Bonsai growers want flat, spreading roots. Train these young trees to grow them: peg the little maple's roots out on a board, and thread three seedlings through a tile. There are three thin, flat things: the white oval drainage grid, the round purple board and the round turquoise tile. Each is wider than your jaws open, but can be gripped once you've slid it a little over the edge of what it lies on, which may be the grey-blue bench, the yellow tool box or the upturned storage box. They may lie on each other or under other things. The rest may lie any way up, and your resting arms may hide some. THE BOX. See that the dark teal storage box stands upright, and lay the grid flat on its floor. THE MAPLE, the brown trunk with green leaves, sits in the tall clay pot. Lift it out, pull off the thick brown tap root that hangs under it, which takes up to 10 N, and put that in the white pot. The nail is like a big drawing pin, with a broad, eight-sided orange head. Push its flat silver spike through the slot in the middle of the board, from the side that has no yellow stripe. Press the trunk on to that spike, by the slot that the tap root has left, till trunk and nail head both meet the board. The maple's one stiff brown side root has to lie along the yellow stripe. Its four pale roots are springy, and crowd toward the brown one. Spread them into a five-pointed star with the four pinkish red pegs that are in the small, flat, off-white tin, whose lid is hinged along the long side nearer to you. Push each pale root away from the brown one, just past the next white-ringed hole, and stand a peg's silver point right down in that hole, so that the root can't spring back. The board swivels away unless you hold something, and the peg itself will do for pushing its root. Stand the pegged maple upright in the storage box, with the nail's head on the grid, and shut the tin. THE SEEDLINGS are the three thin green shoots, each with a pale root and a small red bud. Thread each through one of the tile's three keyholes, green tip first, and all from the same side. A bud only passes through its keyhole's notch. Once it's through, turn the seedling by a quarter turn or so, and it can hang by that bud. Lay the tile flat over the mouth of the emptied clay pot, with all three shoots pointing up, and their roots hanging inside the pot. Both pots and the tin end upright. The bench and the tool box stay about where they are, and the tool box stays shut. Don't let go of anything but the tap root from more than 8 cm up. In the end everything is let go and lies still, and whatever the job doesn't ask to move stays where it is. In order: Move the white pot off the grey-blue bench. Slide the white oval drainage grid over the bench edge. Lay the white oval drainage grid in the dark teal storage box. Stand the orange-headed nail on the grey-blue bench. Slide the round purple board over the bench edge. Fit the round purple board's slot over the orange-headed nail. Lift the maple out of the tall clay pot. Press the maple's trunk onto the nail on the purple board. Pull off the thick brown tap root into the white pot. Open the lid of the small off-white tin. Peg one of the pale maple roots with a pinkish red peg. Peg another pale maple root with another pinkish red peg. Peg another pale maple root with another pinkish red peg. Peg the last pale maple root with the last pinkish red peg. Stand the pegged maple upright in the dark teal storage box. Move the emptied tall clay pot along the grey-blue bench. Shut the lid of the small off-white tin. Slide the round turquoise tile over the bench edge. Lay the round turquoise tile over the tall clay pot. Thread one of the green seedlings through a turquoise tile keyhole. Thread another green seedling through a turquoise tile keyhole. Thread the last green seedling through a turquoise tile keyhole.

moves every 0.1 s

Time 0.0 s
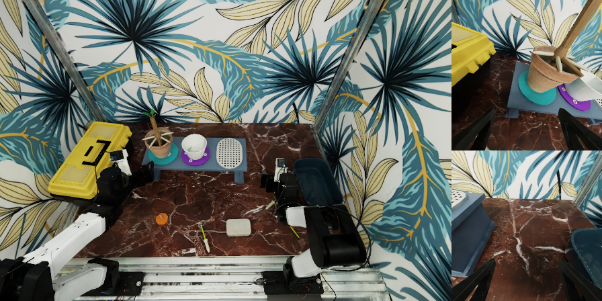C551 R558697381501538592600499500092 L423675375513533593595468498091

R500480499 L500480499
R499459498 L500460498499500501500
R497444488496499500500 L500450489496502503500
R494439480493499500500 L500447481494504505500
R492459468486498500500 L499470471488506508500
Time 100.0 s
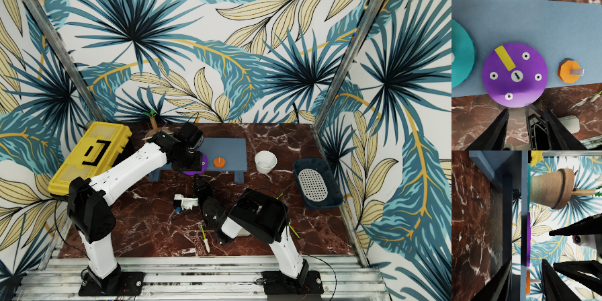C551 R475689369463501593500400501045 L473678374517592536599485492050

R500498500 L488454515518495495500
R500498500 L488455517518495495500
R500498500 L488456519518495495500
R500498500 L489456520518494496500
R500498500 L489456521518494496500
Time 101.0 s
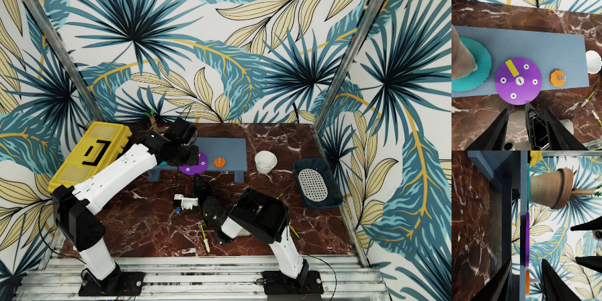C551 R475688369463500593500400501045 L470667376519585549598482493050

L499497508503499500500
L500500504
L501501502
L502502501
L502502500
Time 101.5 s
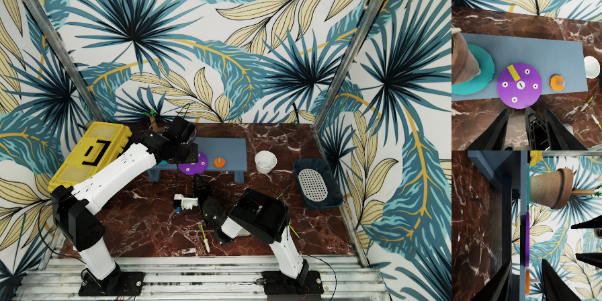C551 R475688369463500593500400501045 L470666378519584552598482494050

L501503499
L501505499
L501505499
L501505499
L501505499
L501505499
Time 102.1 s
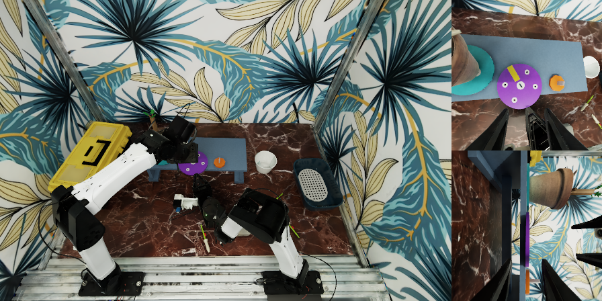C551 R475688369463500593500400501045 L470666378519584552598482493050

L501504499
L501503499
L500502499
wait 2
R498499503
R495499506
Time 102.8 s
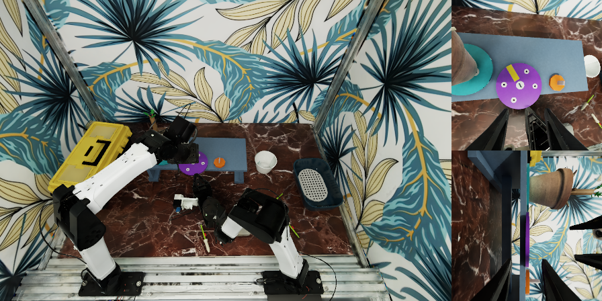C551 R475688369463500593501400500045 L470667378519584551598482493050

R494499510
R494501512
R495507512
R497512512498500497500
R498516513498500496500
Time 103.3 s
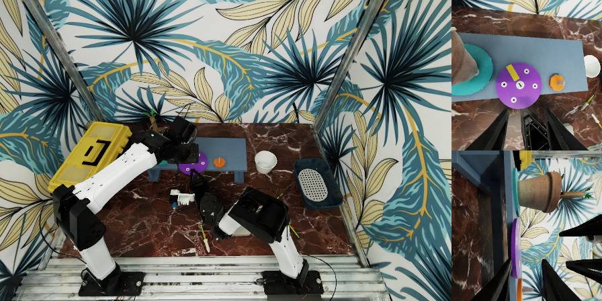C551 R472683371462495592505400497045 L470667378519584551598482493050

R499518513497500495500
R498520511497500495500
R499521508496501495500
R499522506496501495500
R500522505496501495500
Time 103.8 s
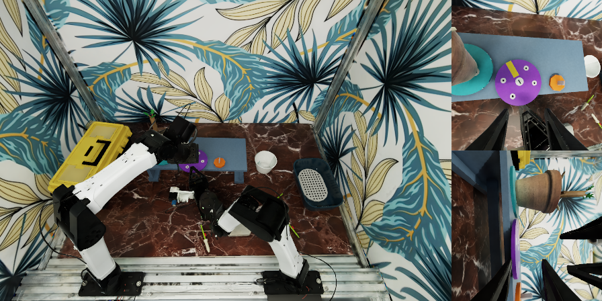C551 R471682373462495592505400497045 L470667378519584551598482493050

R501522505497501495500
R501521505497501495500
R501521505497501495500
R501516504497501496500
R501510503498500497500
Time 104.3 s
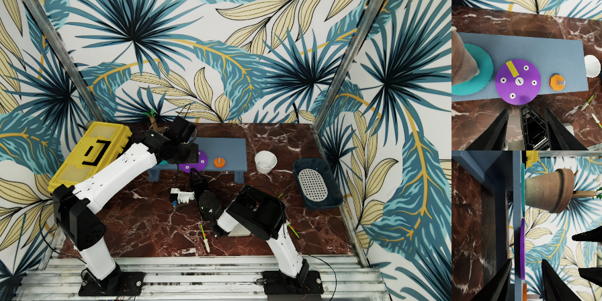C551 R471687374462499593502400499045 L470667378519584551598482493050

R501505501
R500503501
R500502500
hold
hold
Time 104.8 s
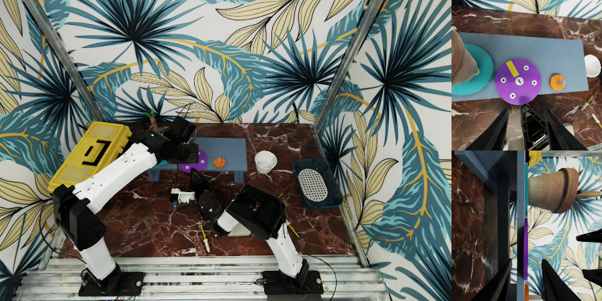C551 R471688375462500592501400500045 L470667378519584551598482493050

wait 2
R500500503
R501501506
R501501506
R500501507
R499501507500501500500
R498500505
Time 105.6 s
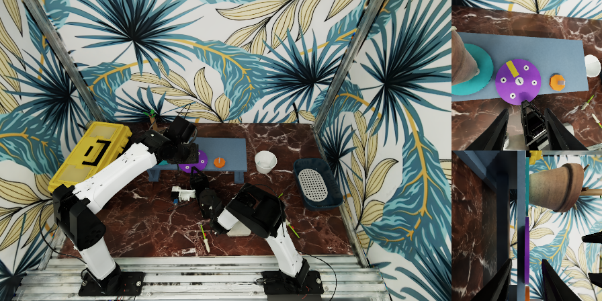C551 R471688377462500593501400500045 L470667378519584551598482493050

R499500503
hold
hold
hold
R500499500500500500460
